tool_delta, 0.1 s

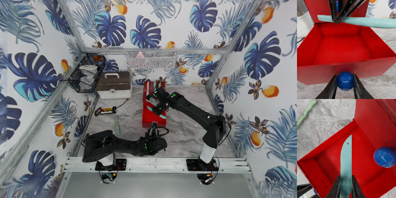R 45 673 438, -37 89 26, 60 2 80, 18. L 40 742 341, 14 32 94, 99 2 -15, 28. Camera 862, 0 77 63, 100 0 0

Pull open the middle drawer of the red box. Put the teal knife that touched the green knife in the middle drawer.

R510504511496503501482 L500500500500500500472
